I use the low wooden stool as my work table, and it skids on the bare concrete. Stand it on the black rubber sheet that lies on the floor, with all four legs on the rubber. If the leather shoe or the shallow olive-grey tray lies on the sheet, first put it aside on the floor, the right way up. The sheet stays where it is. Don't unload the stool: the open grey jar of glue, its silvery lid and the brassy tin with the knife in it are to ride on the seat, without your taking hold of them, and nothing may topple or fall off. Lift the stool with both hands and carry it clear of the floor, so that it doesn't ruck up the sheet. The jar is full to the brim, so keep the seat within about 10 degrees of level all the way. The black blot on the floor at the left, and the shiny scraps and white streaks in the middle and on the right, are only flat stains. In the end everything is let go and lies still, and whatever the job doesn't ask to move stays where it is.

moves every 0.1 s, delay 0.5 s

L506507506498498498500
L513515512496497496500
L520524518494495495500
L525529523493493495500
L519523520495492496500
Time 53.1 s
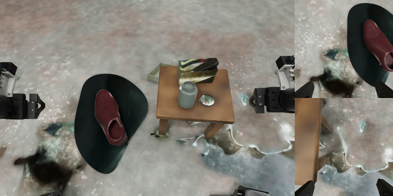C561 R587629316499589546600501500092 L406626314502588547600499498092

L519521519496490497500
L520522518496489498500
L519521516496490498500
L521524515495490499500
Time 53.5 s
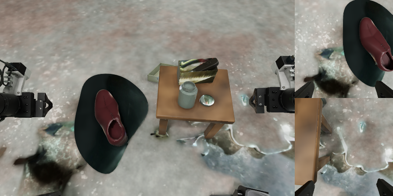C561 R587629316499589546600501500092 L413633317506591541600494499092

L522526514495489499500
L522523512496490500500
L524525510496490500500
L525526509496489501500
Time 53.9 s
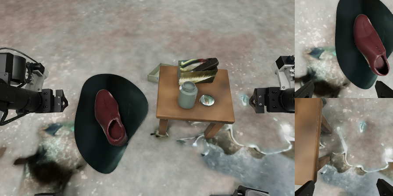C561 R587629316499589546600501500092 L421640322507593535599491504092

L522524508496490501500
L524526506496490502500
L525528505497489502500
L523526503497490503500
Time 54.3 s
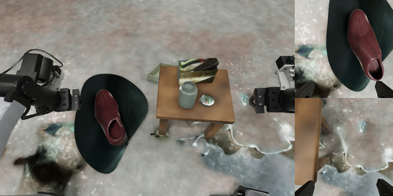C561 R587629316499589546600501500092 L429647325506595529599490511092

L525527501497490503500
L525528500498489504500
L522526498498490504500
L520525497498491504500
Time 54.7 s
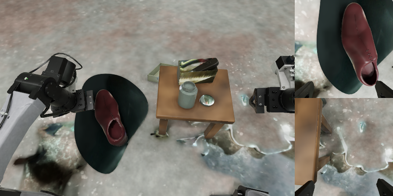C561 R587629316499589546600501500092 L438655325504597525598491517092

L515521498499491504500
L513519497500492505500
L511517497500493505500
L508515498500493505500
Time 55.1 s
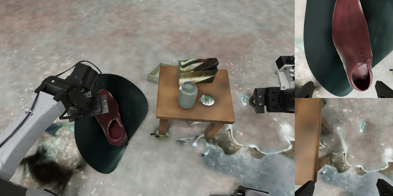C561 R587629316499589546600501500092 L448664324502598521597494522092

L504513498499494504500
L502512498499495504500
L502511497499496505500
L502511496499496505500
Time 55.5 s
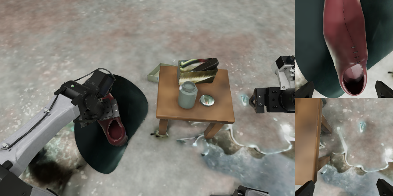C561 R587629316499589546600501500092 L454669322499598520596495527092

L503511496499497505500
L501511496499497505500
L498509497500497505500
L497507497500498505500
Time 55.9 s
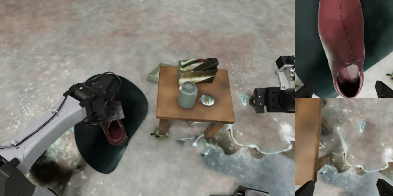C561 R587629316499589546600501500092 L457671322498598519595496531092

L495506498500498504500
L495504499500498504500
L495504499499498504500
L495503499499498504500
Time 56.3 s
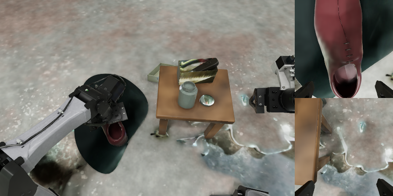C561 R587629316499589546600501500092 L459673321497598519595497532092

L496503498499499504500
L497502498499500503500
L498501498
L498501498
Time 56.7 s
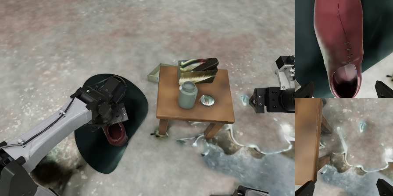C561 R587629316499589546600501500092 L459674321496598520594497533092

L499501498
L499501498
L499501498
L499501498
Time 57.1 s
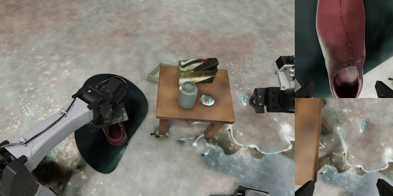C561 R587629316499589546600501500092 L459674321494598520594499534092

L499500498
hold
hold
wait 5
L501514500496500498500
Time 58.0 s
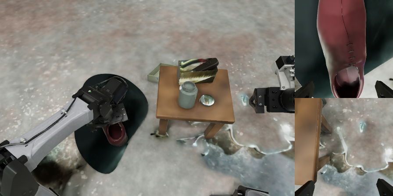C561 R587629316499589546600501500092 L458674321493598520594500534092

L502528500493500497500
L503541500489500495500
L505547502488500493500
L507531506494500492500
L506527505496500493500
L504527503496500494500
L504526504497500495500
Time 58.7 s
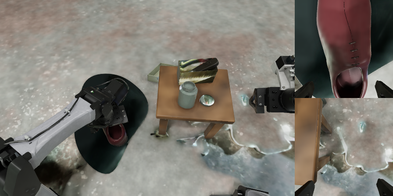C561 R587629316499589546600501500092 L457681319491599511594505533092

L503524505498500495500
L503515504500500496500
L503507505501500496500
L503503506502500496460
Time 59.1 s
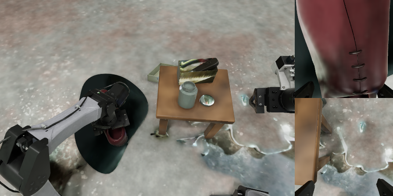C561 R587629316499589546600501500092 L459691320495600505594503534092

L503502506501500496460
L502502505501500497460
L502502505501500497460
L502502505501500497460
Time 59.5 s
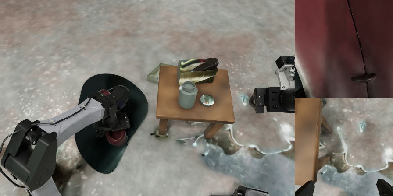C561 R587629316499589546600501500092 L458696319496600502594503534092

L502502504501500497460
L501494504
L501486504
L501477504
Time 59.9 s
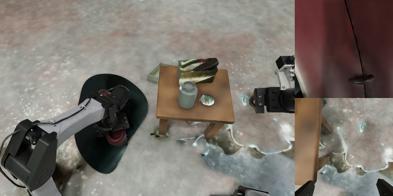C561 R587629316499589546600501500092 L459696319496600502594503534084

L501468505
L502464505
L502461505503500499490
L503465506504500499490
L502470507505500499490
L502474506505500499490
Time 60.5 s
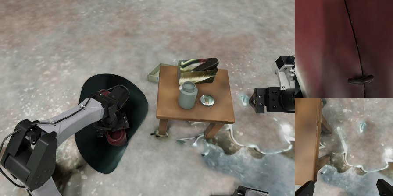C561 R587629316499589546600501500092 L459695319498600500594502534084

L502475506506500499490
L502475507506500499490
L503475508506500499490
L503476508506500499490
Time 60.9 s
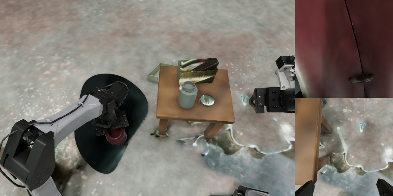C561 R587629316499589546600501500092 L459692319498600498594503534084

L502480506506500499490
L500487503505500499490
L499495501
L498501501
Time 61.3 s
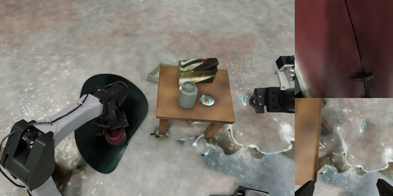C561 R587629316499589546600501500092 L459691319498600497594503534084

L498504501
L498505501
L499504500
L500504500
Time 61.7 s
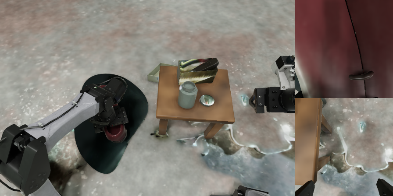C561 R587629316499589546600501500092 L460685320501600503594498534083

L500504500
L500504500
L500504500
L500504499
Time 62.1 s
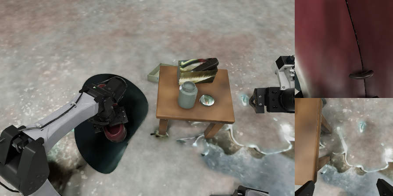C561 R587629316499589546600501500092 L459685321500600503594499534083

L500504499
L500503500
L500502501
L500502501
L501502501
L501502501
L501502501
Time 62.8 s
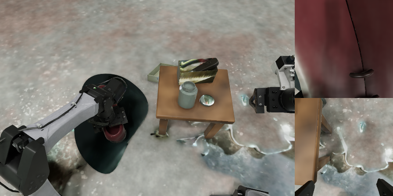C561 R587629316499589546600501500092 L459685320499600503594500534083

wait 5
L485501498
L470501496
L458499494
L452492494
L457483497504502498490
L460481498505504498490
L460483498505505498490
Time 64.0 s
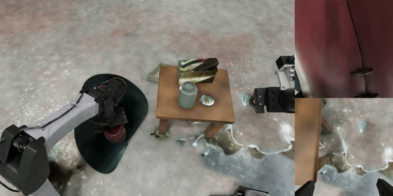C561 R587629316499589546600501500092 L457688320499600502594501534083

L459487495504505498490
L458488494504505498490
L459488495504505498490
L463487497505505498490
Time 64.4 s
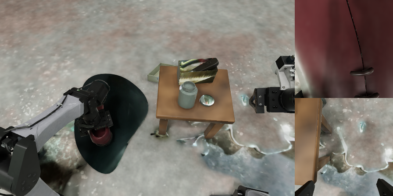C561 R587629316499589546600501500092 L440689318497600499593503538083

L463487498505505498490
L462488497505505498490
L466488497505505498490
L465489497505505498490
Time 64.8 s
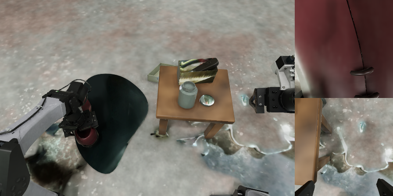C561 R587629316499589546600501500092 L426689316498600498592503538083

L465488497505506498490
L467488498506506498490
L465490499506505498490
L465491501506506498490
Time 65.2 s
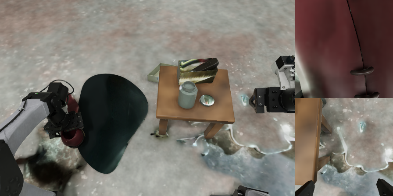C561 R587629316499589546600501500092 L412688315498600498592503539083

L467492502506506498490
L475500505506505498490
L484506508506505498490
L490511510505505498490
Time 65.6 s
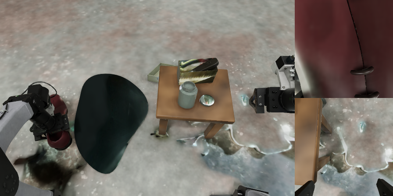C561 R587629316499589546600501500092 L399688313498600497592503538083

L496509509505504497490
L499510506504503497490
L502509506504502497490
L503510507504502497490
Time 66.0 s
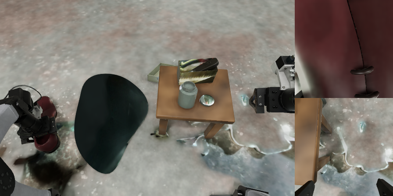C561 R587629316499589546600501500092 L389689311498600499593502537083

L503510507504502497490
L503507507504502497490
L503506507504501497490
L503508506504501497490
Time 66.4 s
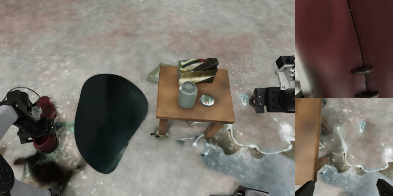C561 R587629316499589546600501500092 L387692312498600500594502535083

L503510506503501497490
L504509506503501497514
L504508506503501496510
L504507506503501496509
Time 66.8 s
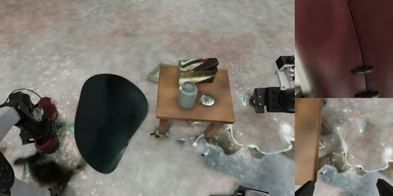C561 R587629316499589546600501500092 L387695312497600500594502534083

L505505504502501496500
L507506499500501495500
L508506498500501495500
L507506498499501495500
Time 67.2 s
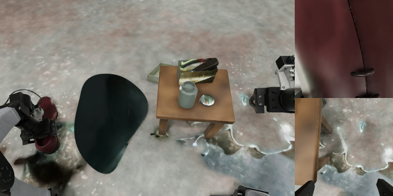C561 R587629316499589546600501500092 L387696313497600501594503534091

L507505497499501495500
L507504497499501496500
L506502498500501497500
L506501498500501497500
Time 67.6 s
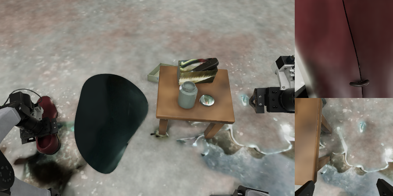C561 R587629316499589546600501500092 L386696314496600504594503534091

L505501499
L505500500
L504500500
L503500499
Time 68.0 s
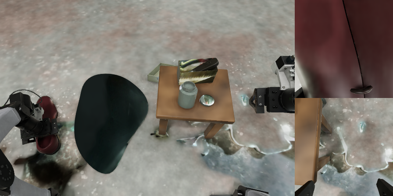C561 R587629316499589546600501500092 L386697314497600503594502534091

L503500499
L503500499
L502499499
hold
